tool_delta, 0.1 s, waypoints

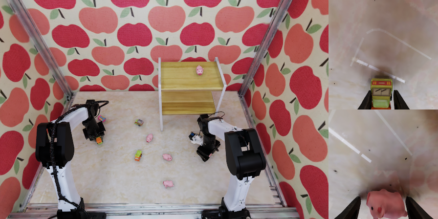R 228 874 402, 14 98 -13, 70 0 71, 67. L -359 865 495, 0 100 -1, 86 0 50, 32. Camera 890, 0 78 63, 100 0 0

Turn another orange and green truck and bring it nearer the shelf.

R500500500500500500501 L499498503500499500490
